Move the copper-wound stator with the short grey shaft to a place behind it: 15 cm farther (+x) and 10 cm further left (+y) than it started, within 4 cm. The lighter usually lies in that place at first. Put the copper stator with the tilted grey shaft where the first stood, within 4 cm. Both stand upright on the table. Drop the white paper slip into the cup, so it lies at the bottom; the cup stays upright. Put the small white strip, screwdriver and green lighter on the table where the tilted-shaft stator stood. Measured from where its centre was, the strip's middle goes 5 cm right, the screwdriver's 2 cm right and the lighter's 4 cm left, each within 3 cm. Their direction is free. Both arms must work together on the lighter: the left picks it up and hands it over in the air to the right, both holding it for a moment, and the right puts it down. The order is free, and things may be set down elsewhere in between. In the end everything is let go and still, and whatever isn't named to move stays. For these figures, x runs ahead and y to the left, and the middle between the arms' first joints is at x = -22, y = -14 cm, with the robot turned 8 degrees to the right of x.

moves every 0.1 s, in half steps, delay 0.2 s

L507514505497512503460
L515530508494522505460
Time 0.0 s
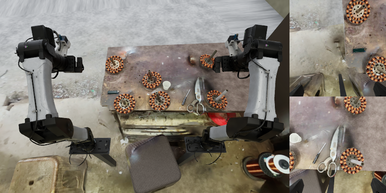C559 R591638370499587549600499505094 L416638366500587549600499502095

L528558516488544511463
L541576522484560515483
L548588529482574519491
L552592534481582520500
L552592534482586522500
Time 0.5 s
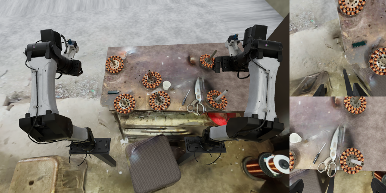C559 R591638370499587549600499505094 L420650368505592539598504478039

L552592534483586520500
L551594530483586520500
L547594528482586522500
L545596526480588523500
L545598526480588523500
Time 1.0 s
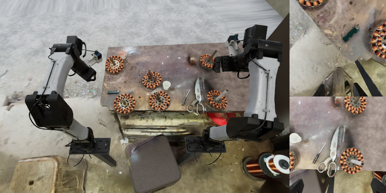C559 R591638370499587549600499505094 L430667374510597523576508435039

L544602522479588522500
L544604519479586522500
L535612515481574520500
L529618511483564518500
L514602504488544511500
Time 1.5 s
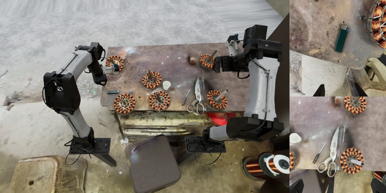C559 R591638370499587549600499505094 L441690381504600505527504404039

L506584500493528507500
L501546499497514503500
L501522499499508501500
L503510494497506500500
L502508487493504501500
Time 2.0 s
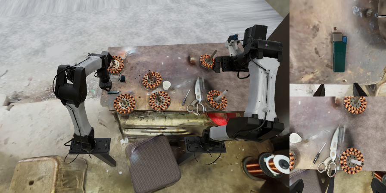C559 R591638370499587549600499505094 L442704383500600502509502400039

L501508483490504501500
L502508482490504501500
L502508482490502501500
L502506485493502501500
L499504487
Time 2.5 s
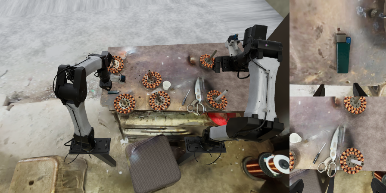C559 R591638370499587549600499505094 L442705383499600502508502400039

L500502492
L500502494
L500500497
hold
hold
